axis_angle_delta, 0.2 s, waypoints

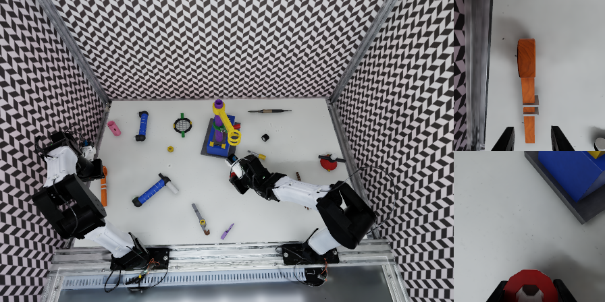R 288 -44 54, 45 46 -77, 70 -72 -1, 41. L 287 491 88, 10 3 -99, 20 -98 -1, 35. Camera -92 19 943, 49 -3 -87, -3 -100 2

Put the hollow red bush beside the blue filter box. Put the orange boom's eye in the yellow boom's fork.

right position: 1.7 2.3 1.6; rotation: 0.51 -0.85 -0.12 4.0; gripper: 0.0
left position: 0.0 0.0 0.0; rotation: -0.43 0.55 0.72 0.1
